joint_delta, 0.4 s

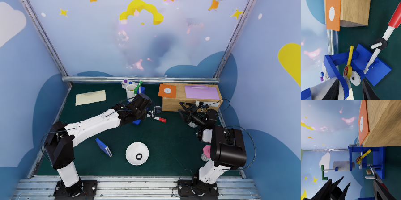R joints -11 95 30 59 -57 86, 388 -245 183, 71 70 -4, -4 -2 -100, 66. L joints -49 103 85 -27 -23 55, 371 -28 208, 73 -24 -64, -66 -2 -75, 36. Camera -131 -47 880, 63 -2 -77, -1 -100 2

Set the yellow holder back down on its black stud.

R500500500500500500501 L477661698393403555494
